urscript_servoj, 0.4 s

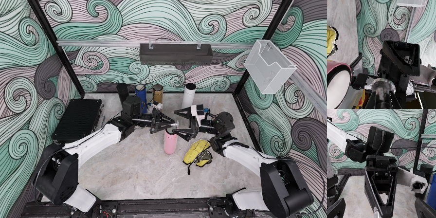R joints 19 81 39 54 -64 11, 277 -54 300, 13 99 10, 99 -13 0, 93. L joints -31 91 63 10 60 -80, 285 -35 276, -3 -99 -16, 10 -16 98, 18. Camera -94 21 828, 64 -3 -77, -2 -100 2
servoj([0.3376, 1.4188, 0.6806, 0.9403, -1.1098, 0.1954]) # right
rq_move(14) # right
servoj([-0.5472, 1.5890, 1.0933, 0.1718, 1.0385, -1.3997]) # left
rq_move(209) # left

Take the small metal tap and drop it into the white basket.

servoj([0.3361, 1.4401, 0.7002, 0.9301, -1.0977, 0.1923]) # right
rq_move(12) # right
servoj([-0.5350, 1.5957, 1.1183, 0.2523, 1.0759, -1.3871]) # left
rq_move(255) # left
